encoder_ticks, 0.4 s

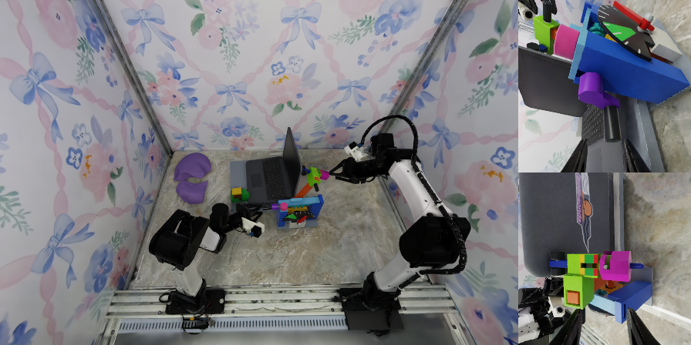R joints -3 96 92 -63 -41 10, 383 -214 251, 33 64 -69, 4 -74 -67, 43. L joints -20 100 20 66 39 78, 309 79 112, 49 -85 -18, -39 -3 -92, 33. Camera -116 85 900, 62 -1 -78, -1 -100 0
2014,3143,3098,1337,1585,2166,43,1817,3183,2281,2794,2492,2940,33

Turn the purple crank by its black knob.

2014,3143,3098,1337,1585,2166,43,1806,3205,2293,2802,2483,2934,34
